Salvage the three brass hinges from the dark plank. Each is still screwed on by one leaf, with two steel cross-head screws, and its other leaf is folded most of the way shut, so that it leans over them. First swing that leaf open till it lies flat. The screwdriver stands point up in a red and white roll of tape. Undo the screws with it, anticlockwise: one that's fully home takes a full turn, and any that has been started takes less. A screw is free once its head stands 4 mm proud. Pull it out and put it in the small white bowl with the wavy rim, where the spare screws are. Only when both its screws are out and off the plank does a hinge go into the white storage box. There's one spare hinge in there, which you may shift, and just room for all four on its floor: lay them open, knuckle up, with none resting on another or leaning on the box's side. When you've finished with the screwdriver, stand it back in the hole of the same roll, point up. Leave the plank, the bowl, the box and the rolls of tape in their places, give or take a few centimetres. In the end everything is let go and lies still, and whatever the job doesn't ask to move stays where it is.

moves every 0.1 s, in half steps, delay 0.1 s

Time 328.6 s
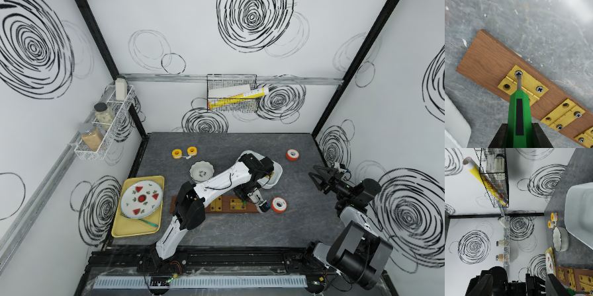C550 R597664359428500570499600499049 L528696339500600502424501435021

L503502498
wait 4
L501502502
L499504503
L499504503
L499506503
L499512503498500504490
L499518503
L499518503
L498516501
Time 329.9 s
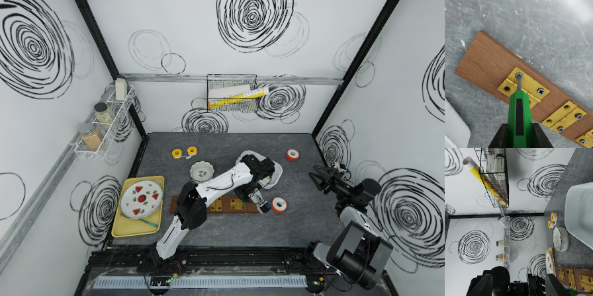C550 R597664359428500570499600499049 L529697339499600502424500435021

L498512501
L498512501
L498510501
L498510501
L498510501
L498510501
L498510501
L498510501
L498510501
L497510499
L499510498
L499510498
L499510498
L498510501
L495508503499498498490
L496510500499454498490
L496510500499410498490
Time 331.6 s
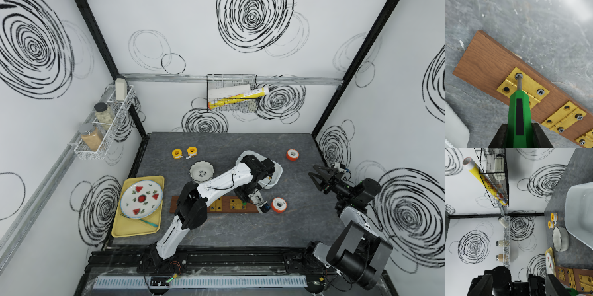C550 R597664359428500570499600499049 L529698339499600501425500434021

L497510499497372499490
L496510498497354499490
L496510498497344499490
L496510498497340499490
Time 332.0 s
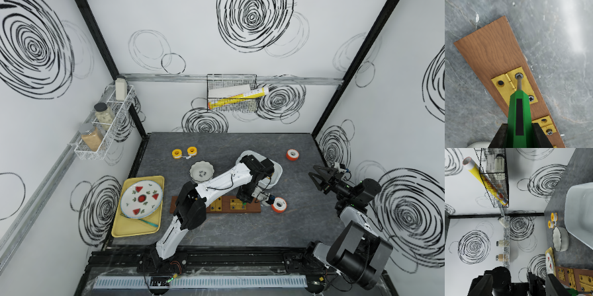C550 R597664359428500570499600499049 L528698339498600502470501405021

L499510498498338501490
L498510497498336501490
L498510497498336501490
L499510498498334501490
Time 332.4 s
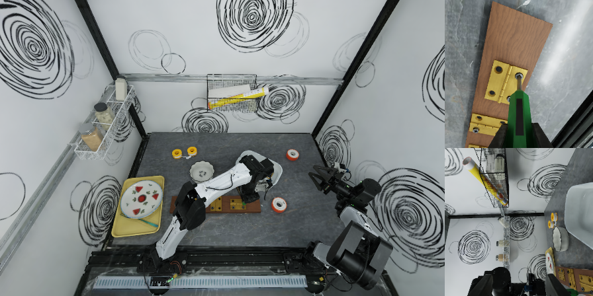C550 R597664359428500570499600499049 L528697339498600500544501410021

L497510499499334503490
L497510499499336503490
L497512499499336503490
L500512500499336503490
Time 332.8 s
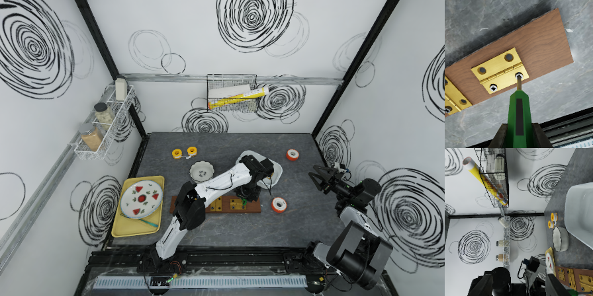C550 R597664359428500570499600499049 L527697338498600498595501467021

L500512500500336504490
L500512500500336504490
L501512502500336504490
L501512502500336504490
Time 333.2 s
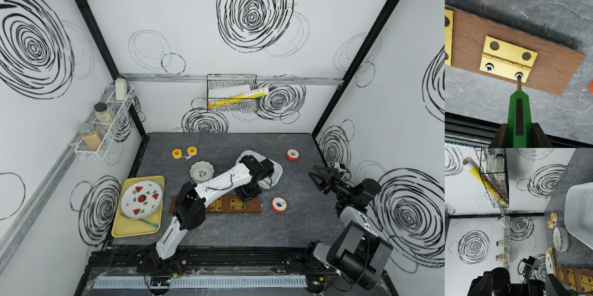C550 R597664359428500570499600499049 L527697338500600497590501543021

L499512503500382504490
L499512503500426504490
L498512501500462504490
L498512501502480506490
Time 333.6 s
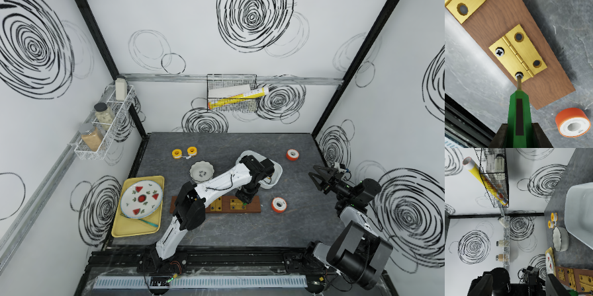C550 R597664359428500570499600499049 L528697337501600497554502584021

L498512501502490506490
L497512502502494506490
L497512502502496506490
L498512501502498506490
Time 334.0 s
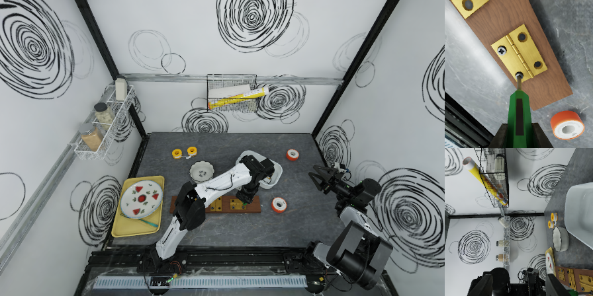C550 R597664359428500570499600499049 L528697337502600497549502587021

L498486501
L497460502
L497462502
L492466498
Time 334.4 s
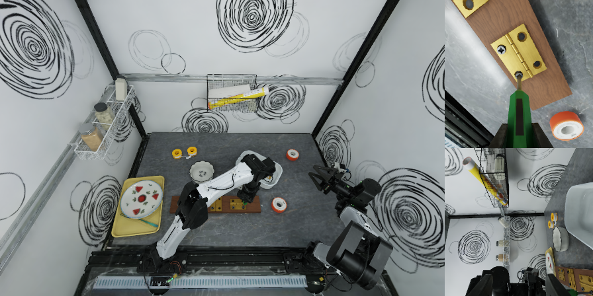C550 R597664359428500570499600499049 L529696338500600496549503587021

L487476494502542503490
L486484493503584505490
L488482496502620503490
L491484497504638502490
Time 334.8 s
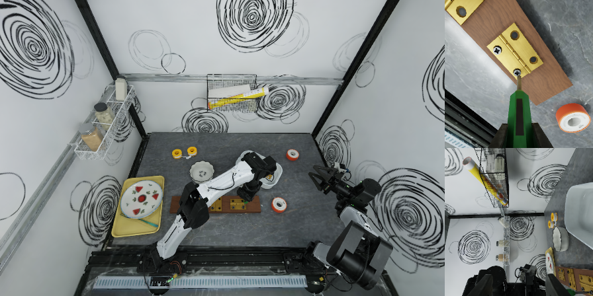C550 R597664359428500570499600499049 L529695338500600496565503576021

L491482497504646502490
L492484498503652501490
L492484498503654501490
L492482498504656500490
